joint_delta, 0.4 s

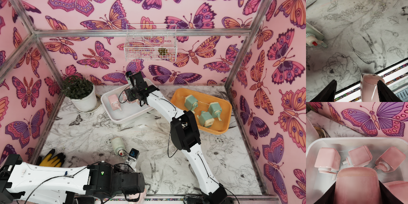R joints 36 141 131 -32 3 2, 544 65 155, 65 40 -65, 52 -85 0, 56. L joints -87 77 57 -55 -27 -58, 90 34 140, 46 -23 -86, -43 -90 1, 67. Camera -132 -60 879, 64 1 -77, 0 -100 -1

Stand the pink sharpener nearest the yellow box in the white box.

R501501509509511502460 L496506494487496490499
